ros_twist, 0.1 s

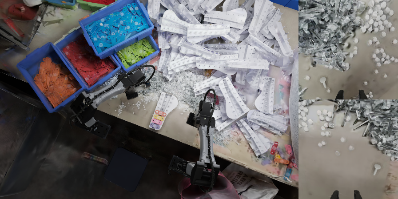R 260 -215 87, 6 17 -98, 6 -98 -17, 18. L 268 160 73, 0 -10 -99, -74 -67 7, 18. Camera 51 -40 1408, 16 7 -98, 41 -91 0

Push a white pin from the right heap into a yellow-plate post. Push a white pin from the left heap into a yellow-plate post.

right_twist: {linear: {x: 0.030, y: -0.051, z: -0.073}, angular: {x: -0.20, y: 0.11, z: -0.15}}
right_gripper: {position: 0.019}
left_twist: {linear: {x: 0.046, y: 0.059, z: -0.068}, angular: {x: 0.23, y: 0.07, z: 0.06}}
left_gripper: {position: 0.018}
